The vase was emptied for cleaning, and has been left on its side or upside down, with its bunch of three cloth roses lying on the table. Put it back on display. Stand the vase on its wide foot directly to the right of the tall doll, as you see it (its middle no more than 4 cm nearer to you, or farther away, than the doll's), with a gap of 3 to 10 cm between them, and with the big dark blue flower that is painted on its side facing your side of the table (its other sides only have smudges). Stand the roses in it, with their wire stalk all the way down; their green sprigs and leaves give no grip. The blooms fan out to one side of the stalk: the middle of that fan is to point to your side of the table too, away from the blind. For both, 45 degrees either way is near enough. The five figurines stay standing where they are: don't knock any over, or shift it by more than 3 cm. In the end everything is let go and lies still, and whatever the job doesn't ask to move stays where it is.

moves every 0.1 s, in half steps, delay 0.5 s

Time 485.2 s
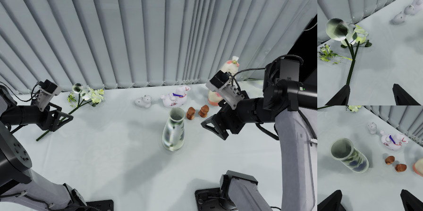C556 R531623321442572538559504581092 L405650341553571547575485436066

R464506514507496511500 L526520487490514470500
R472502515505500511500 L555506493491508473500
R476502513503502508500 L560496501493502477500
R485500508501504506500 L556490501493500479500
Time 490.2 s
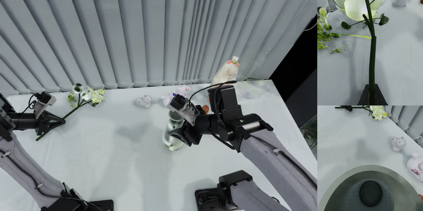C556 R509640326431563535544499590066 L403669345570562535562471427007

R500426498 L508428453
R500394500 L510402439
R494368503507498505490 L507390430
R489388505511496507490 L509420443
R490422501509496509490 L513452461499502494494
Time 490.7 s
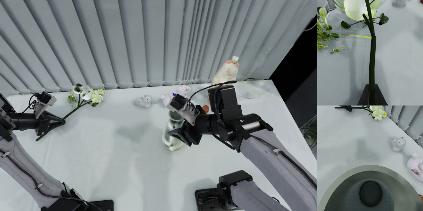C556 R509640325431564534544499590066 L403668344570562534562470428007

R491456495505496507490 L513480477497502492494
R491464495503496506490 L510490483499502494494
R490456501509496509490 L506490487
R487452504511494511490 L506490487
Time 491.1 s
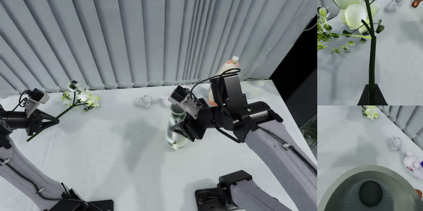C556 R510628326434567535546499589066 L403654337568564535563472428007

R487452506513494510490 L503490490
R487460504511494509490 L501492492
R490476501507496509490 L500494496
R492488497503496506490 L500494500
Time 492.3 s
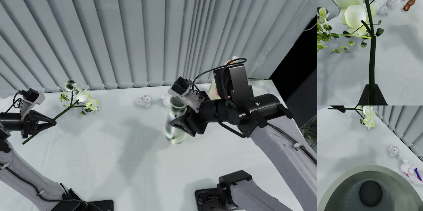C556 R509623325431564534544500590066 L405652334571562534561470427007

R502504502
R502504500
R500506498
R523504511498510498490 L518490504511502505494
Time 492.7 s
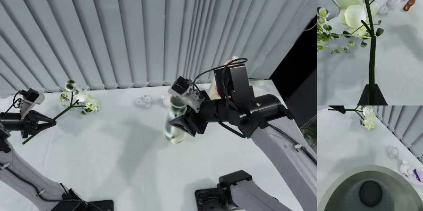C556 R509622325431564534544499590066 L405652334571562534561470427007

R547500524499520496490 L533480506521506513494
R570500533499530496490 L549472510534510520494
R583498530497534494490 L554468521543512528494
R555498513497520494490 L535482525536510521494
R556496507495518493490 L531484526538510521494
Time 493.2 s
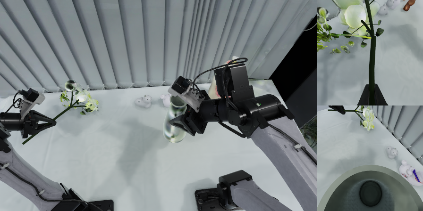C556 R509622326431563535544499590066 L405651334571562534561470427007

R561492512495520493490 L533484528540510521494
R555490509497518494490 L531490524534508518494
R561492514497520494490 L533478528538510521494
R567496514493522493490 L533476530542508521494
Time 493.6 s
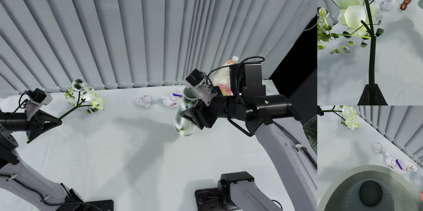C556 R521623333440564548562499578066 L414645332566564539560486421007

R557498511491518495490 L529482526534506516494
R563498516493520493490 L533476528536508517494
R566498516493522493490 L533474530540508517494
R559500511493520495490 L531480528534506514494
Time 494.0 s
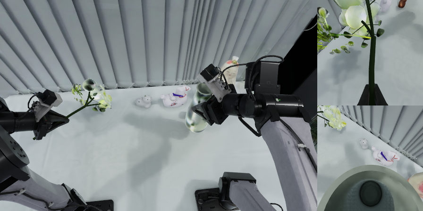C556 R529621336447564556571497571066 L420642333562564545556503417007

R567498514493522495490 L533472528536506517494
R572496517493522493490 L532468532540508519494
R568496517493522493490 L531472530536508517494
R572496519495522493490 L531470530538506517494
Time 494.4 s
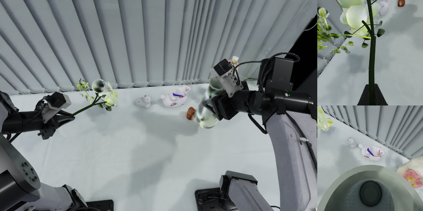C556 R540621340456565562580497560066 L427639333559562551550521416007

R576498522495524493490 L533468530538506519494
R574496523495524493490 L531470530536506519494
R581494532497524494490 L530466532538504521494
R584490537499526492490 L530468534539502523494
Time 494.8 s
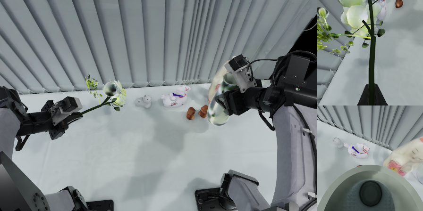C556 R551620344466566566588498548066 L435635332557559557543537418007

R580490536501526494490 L526472533538500521494
R582492540501528494490 L526464535540500521494
R585492545500530496490 L530462538543498524494
R579492544500530496490 L528462538540498521494
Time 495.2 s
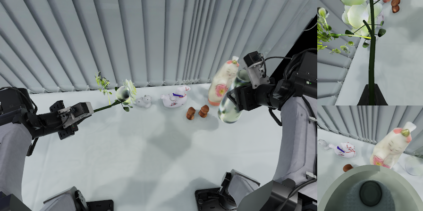C556 R561620347473568568593499538066 L443632332557554561535551422007

R582492551502532496490 L530460538544496522494
R584492557504532497490 L531456542548492520494
R578492554504530497490 L529460540544492518494
R581496560506532497490 L533454540548490518494
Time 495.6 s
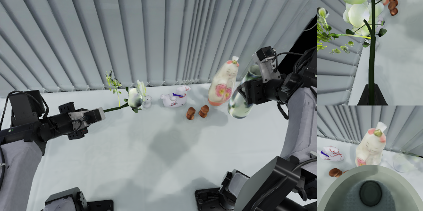C556 R571621352481568571596499527066 L451630331557551565525564428007

R580496566506534497490 L535448545552488519494
R575494564508530497490 L533450542551488514494
R572502569508530497490 L539446541555484515494
R570510571511530495490 L547442540561482516494
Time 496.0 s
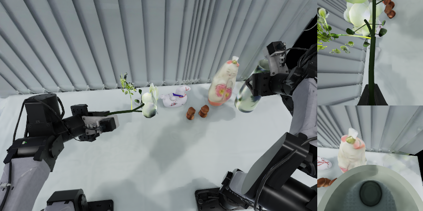C556 R580622360489567573599500515066 L460629330557548567514575436007

R559504558509526495490 L536440539553482509494
R548512548509522493490 L534434536558478507494
R539518541509518493490 L540430535564476508494
R532516534507514493490 L539432529558480505494
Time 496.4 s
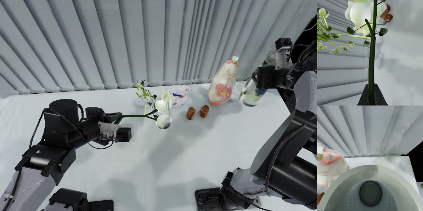C556 R589625369497566575600503502066 L470631329555544571500585447007

R526538521503512494490 L541434525558478505494
R521554511499510494490 L539434525560472505494
R517548508499508494490 L538434519552476500494
R517544508497508494490 L535436512550474500494
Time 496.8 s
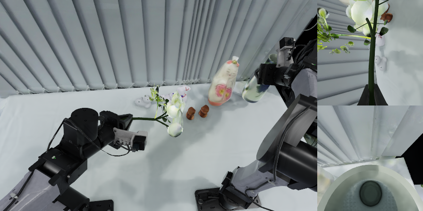C556 R594628375502562578600504494066 L481631327553538575488592462007

R519532508499508492490 L525434513551470496494
R519528508501508492490 L533434506549472496494
R517524506499508492490 L517438510540474489494
R515524506499508494490 L508434513536472484494
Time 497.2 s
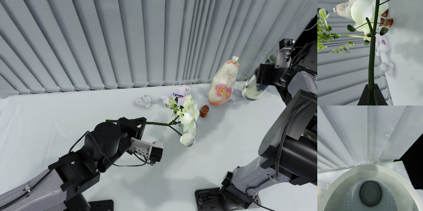C556 R595634376503562578600504493066 L490634325550534580474594476007

R515520506497506494490 L507436511532474482494
R515520506497506494490 L512446503530478484494
R514522504497506494490 L510450503526480483494
R514520504497506494490 L505448505525480481494
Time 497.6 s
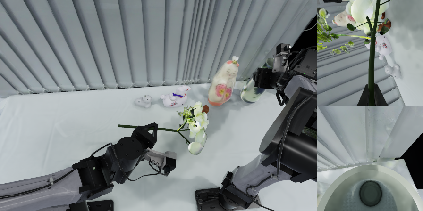C556 R595636377504561579600504492066 L495634322544527585464593489007

R514520504497506494490 L505452505523480481494
R514520504497506494490 L506454503521482480494
R514522504497506494490 L506456501518482482494
R512522501497506496490 L504454502517484480494
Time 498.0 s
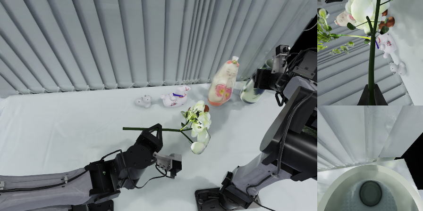C556 R595637377504561579600504492066 L498634321541523588460592495007

R514520502497506496490 L501452506515484478494
R512518501497506496490 L499452510513484475494
R514516504497506496490 L499452510513486473494
R514516502497506496490 L501452508513488473494
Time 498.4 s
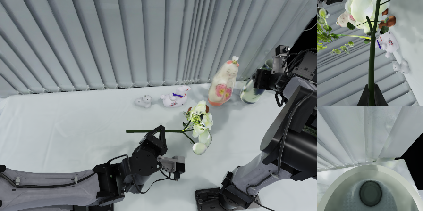C556 R596638377504561579600503492066 L500634320539519590456590499007

R512516501497506496490 L501454508511488473494
R508510499497506496490 L501456506511490475494
R506506499 L501458506509492477494
R502506498 L501464504507494479494
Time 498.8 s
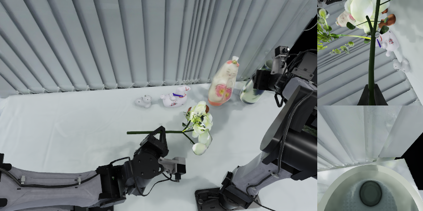C556 R596638377504561579600503492066 L500634320537519591455590500007

R502504498 L503470504506496483494
R500504498 L506476503504500486494
R498504498 L506482501501502490494
R498504498 L506488501
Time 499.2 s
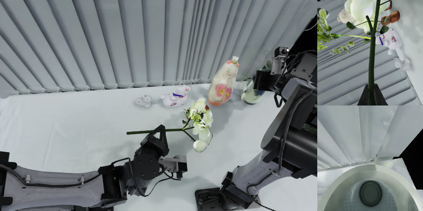C556 R597640378507561579599501490066 L499632320534514593459591501007

R498504498 L504492499
R498504498 L504492499
R498504498 L504492500
R500504498 L504494500
